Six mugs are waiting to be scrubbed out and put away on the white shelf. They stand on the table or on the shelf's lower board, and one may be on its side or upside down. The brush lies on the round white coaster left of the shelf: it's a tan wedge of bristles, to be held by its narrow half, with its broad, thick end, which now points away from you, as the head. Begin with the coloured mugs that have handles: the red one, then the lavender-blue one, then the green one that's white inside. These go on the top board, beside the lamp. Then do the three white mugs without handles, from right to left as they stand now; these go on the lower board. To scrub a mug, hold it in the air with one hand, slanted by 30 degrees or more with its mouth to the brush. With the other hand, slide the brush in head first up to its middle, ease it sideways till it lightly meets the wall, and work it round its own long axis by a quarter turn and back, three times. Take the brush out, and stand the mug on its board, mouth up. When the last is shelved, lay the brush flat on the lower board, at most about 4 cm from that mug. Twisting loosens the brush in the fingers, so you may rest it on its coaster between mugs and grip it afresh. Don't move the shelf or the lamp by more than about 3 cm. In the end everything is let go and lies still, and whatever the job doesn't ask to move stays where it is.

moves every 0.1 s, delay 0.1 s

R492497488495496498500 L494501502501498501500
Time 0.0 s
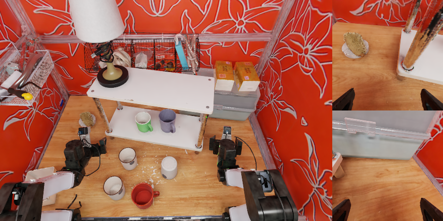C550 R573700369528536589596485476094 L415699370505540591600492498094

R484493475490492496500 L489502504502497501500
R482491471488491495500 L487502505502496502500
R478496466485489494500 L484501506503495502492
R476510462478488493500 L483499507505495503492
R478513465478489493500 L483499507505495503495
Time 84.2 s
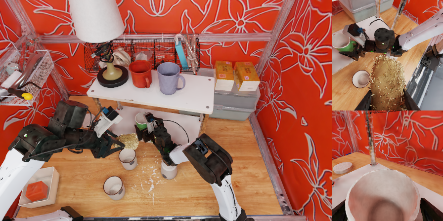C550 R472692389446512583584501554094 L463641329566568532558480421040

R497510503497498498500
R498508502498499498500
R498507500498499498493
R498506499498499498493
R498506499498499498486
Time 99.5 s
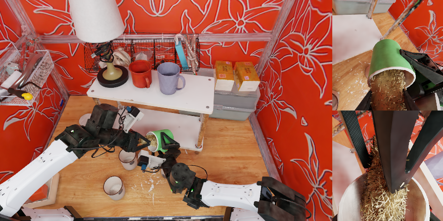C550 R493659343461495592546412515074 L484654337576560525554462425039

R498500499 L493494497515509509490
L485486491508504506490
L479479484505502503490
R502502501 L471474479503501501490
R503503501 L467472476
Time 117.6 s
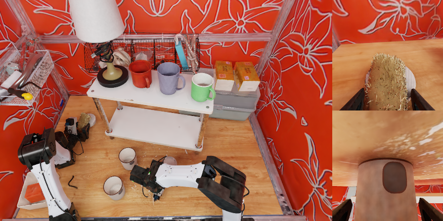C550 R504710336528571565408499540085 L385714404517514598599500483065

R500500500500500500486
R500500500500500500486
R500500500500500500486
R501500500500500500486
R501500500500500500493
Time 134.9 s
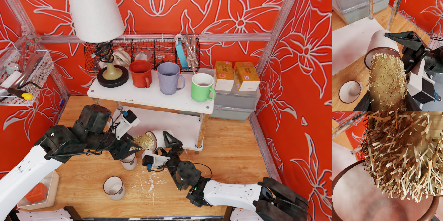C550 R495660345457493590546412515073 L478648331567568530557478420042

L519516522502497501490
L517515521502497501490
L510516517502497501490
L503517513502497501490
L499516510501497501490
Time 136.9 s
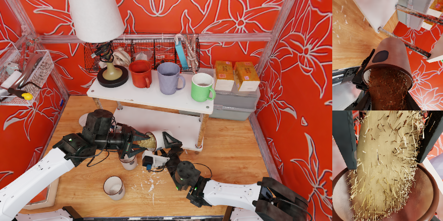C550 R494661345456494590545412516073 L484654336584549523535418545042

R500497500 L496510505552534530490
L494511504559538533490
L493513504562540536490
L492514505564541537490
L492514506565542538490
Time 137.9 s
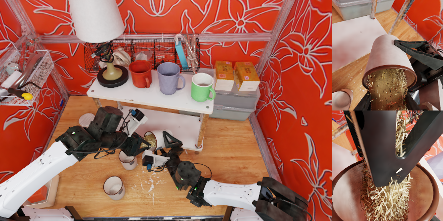C550 R494660345456492590546413515073 L483655336571565528564459435042

L498505504447463476490
L500506504440459472490
L500508504437457470490
L499506504436455470490
L497504504435455469490
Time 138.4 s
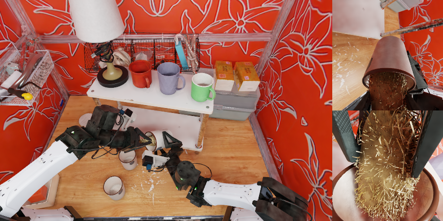C550 R494661345456494590545412516073 L484654335581555521554416512042

R501497500 L497503505446462475490
R501497500 L497504507458470481490
R501497500 L498506506490492498490
R500497500 L497509506517511512490
R500497500 L496509505539526523490
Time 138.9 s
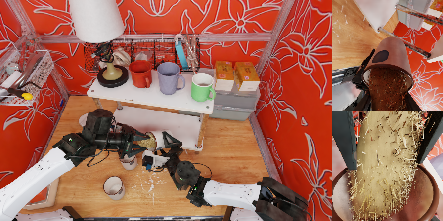C550 R494661345456494590545412516073 L484654336584549523535418545041

L496510505552534530490
L494512504559538534490
L493514504562540536490
R500502500 L492515505563541537490
R500503500 L492514506564542537490
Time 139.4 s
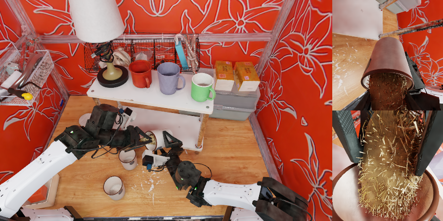C550 R494660345456492590547413515073 L484654336575562524565437459041

R500503500 L492512507553534531490
R500503500 L492510508542525525490
R500502500 L493508509527515517490
R500503500 L494505509516508511490
R500503500 L495504507509503507490
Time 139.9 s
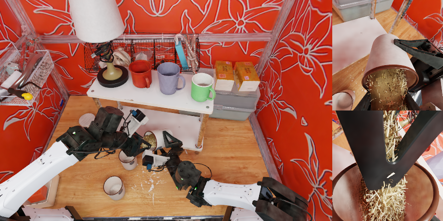C550 R494660345456492590547413515073 L484655336569566530559474423041

R500503500 L496504506505501505490
R500502500 L496503506504499504490
R500502500 L497503506503499504490
L497503505502498503490
L498503504
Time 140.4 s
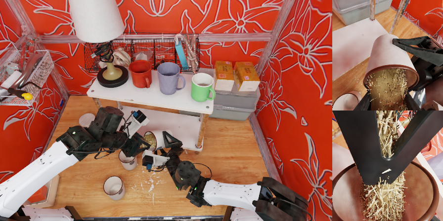C550 R494660345456493590546412516073 L483655337568567532558479421041

L498504503
L498504503
L498503503
L499503502
L499502501
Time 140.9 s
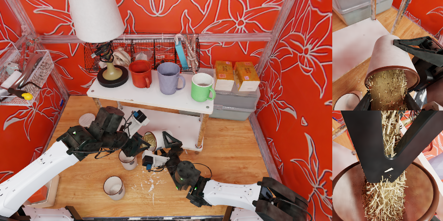C550 R494661345456494590545412516073 L483656337567567532558479421041

L499502501
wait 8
L500501500483489492490
L500501499467477483490
L501501499451467475490
L500500499443461470490
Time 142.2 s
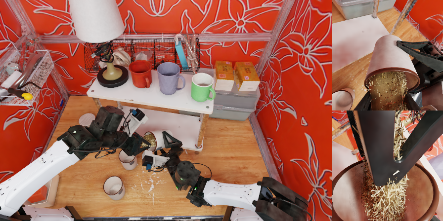C550 R494661345456494590545412516073 L483655337570566528565457437041

L500501499438458468490
L499501499435456468490
R501498500 L497500499434455468490
R501497500 L497500499433455468490
R501497500 L496501500444463474490
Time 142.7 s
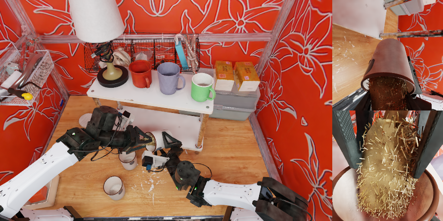C550 R494661345455494589544412516073 L485655337583551523545415527041

R501497500 L496501500455472480490
R502497500 L496503499487494498490
R502497501 L496506497514513512490
R502498501 L496507495536528524490
L495508496550536530490
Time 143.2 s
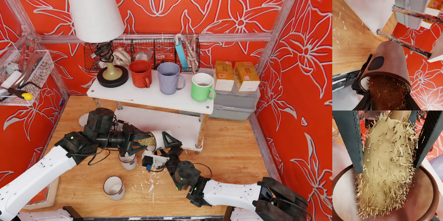C550 R494660345456493590545412516073 L485654337583550523542416534041

L493509497557539534490
R499502499 L492510499562541536490
R498503499 L491509501564542537490
R498504499 L490509502565542537490
R499504500 L491507502552534531490
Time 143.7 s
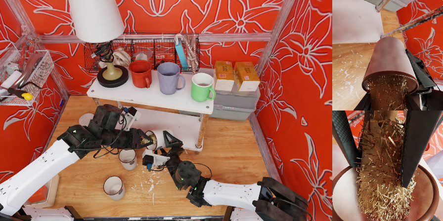C550 R495659345457492590547413514073 L485655337574563526566443450041

R499504500 L492506502540527525490
R499504500 L487495497525516516490
R499504499 L484485493515509510490
R499504500 L476475485508504506490
R500504500 L468468479505502504490
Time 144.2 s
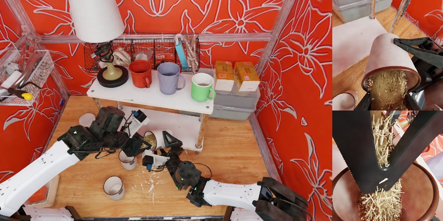C550 R494659345456492589547413515073 L483654336567567531559476423041

R501504501 L467469476503501502490
R505506507497503503490 L463472477
R510509515495505507490 L461474481
R514511521493507510490 L458474483502502498490
R511511518494506509490 L473478480501505497490
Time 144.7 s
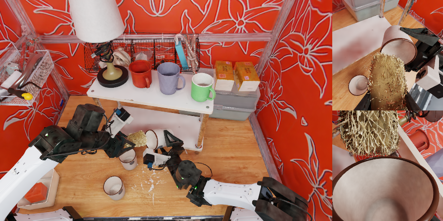C550 R497660348460492591552416515073 L466646333561570537566482427041

R511513522493508512490 L491483479500508496490
R513513527493509516490 L503487481500510496490
R517514536492512520490 L506489485500509496490
R519511539492514522490 L507488487500508495490
R517506539494515525490 L507487488500507494490
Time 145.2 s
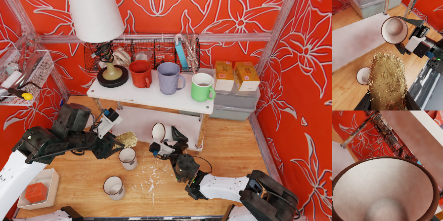C550 R503667358474496596566426515073 L462645331560571536565483426041

R517505538495515526490 L508487489500507494490
R517508539496516525490 L507489491501506495490
R519511539496516524490 L505492493501504496490
R520513538496517524490 L503496495500503497490
R520515538497517524490 L502497496
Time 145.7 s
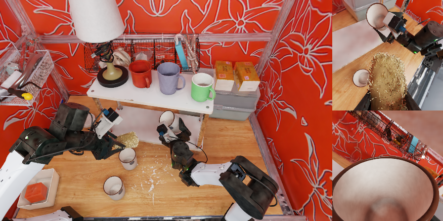C550 R511670375497497600587451501073 L464642328566568533560480422041

R521517537497517524490 L501498498
R521521537498517523490
R522525535498518522490
R523528533497518521490
R523533530497518520490
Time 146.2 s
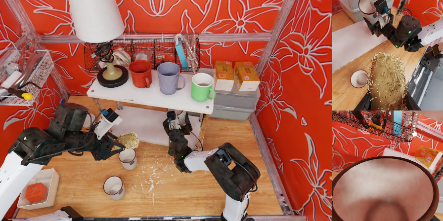C550 R517674387517499599595475483073 L464642328567567532559479422041

R524537527497518520490
R518532518497514514490
R514536512496512511490
R511535508497511510490
R510535508497511509490
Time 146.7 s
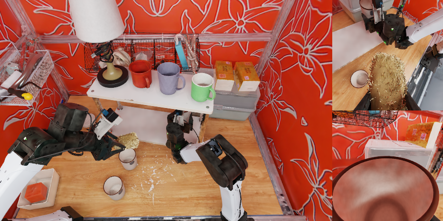C550 R523682394533504594594496467073 L464642328567567532559479422041

R510533507496510507490
R509530504496507503490
R507527502496505501490
R506526501496504499490
R505525501496503498490
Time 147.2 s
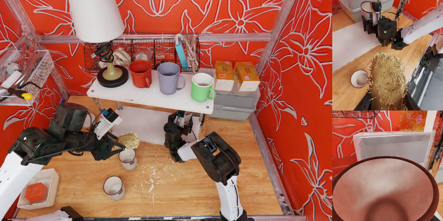C550 R524689396538507592592503462073 L464642328567567532559479422041

R505523501497503498490
R504522501497503498490
R504522501497502498490
R504520501497502498490
R505517500497502498490
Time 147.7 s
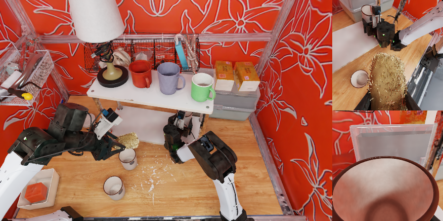C550 R524692396539507592592503461073 L464642328566567532559479422041

R505515500497502498490
R505515500496502497490
R505516500496502497490
R505516500496502497490
R504514500496502497490
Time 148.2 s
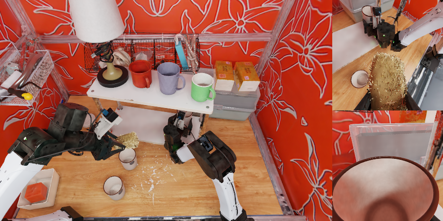C550 R524693396539507592592503461073 L464642328566567533559480422041

R504510500497502498490
R502505500
R501503500
R501502500
R500502500
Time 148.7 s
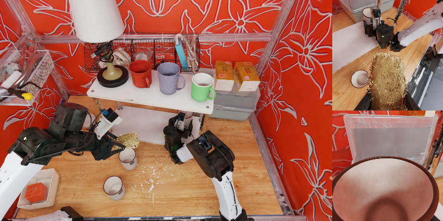C550 R525695396540508591591502459073 L464642328566567533559480422041

R500502500
R500502500
R500502500
R500502500
R500502500
R500502500
R500502500
R500502500499499499520
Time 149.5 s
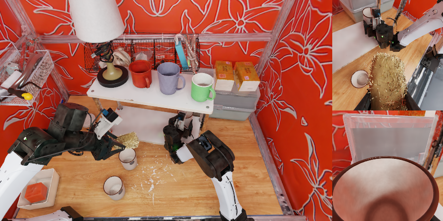C550 R525695396541508591591501459076 L464642328566567533559480422041

R500502500499499499520
R500502499499499499514
R499502499
R498502499
R498502499
R492501485
R486499472
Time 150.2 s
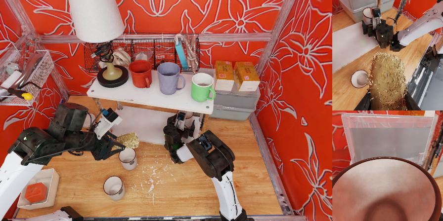C550 R526695396541509591591501459092 L464642328566567533559480422041

R485498466
R482490461
R485484460503501503500
R487485458503502504500
R485487457502495504500
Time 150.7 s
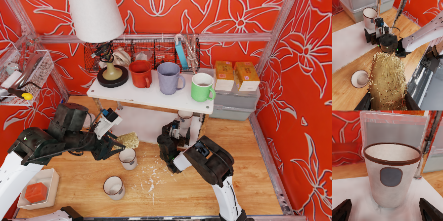C550 R517696382537510592593498463092 L464642328566567533559480422041

R483488458500488505500
R481492458499482504500
R476493461499478505500
R479495473500483504500
R476497474499482504500
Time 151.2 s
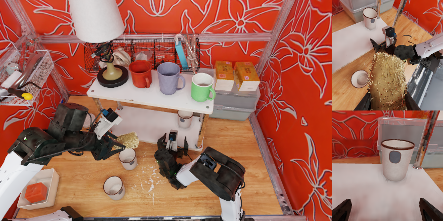C550 R510695366518514597598497483092 L464642328566567533559480422041

R473496472499480504500
R476495474500483504500
R474495472500481504500
R471498471500480503500
R477498474500483503500
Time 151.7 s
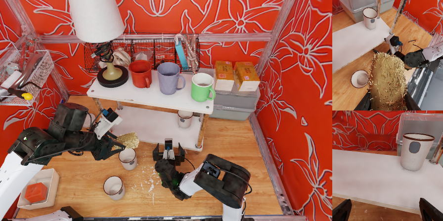C550 R502698357496517598600498505092 L464642328566567533559480422041

R473497473500481503500
R471496471500479503500
R476495475500482503500
R473496473500480503500
R470497472500479503500
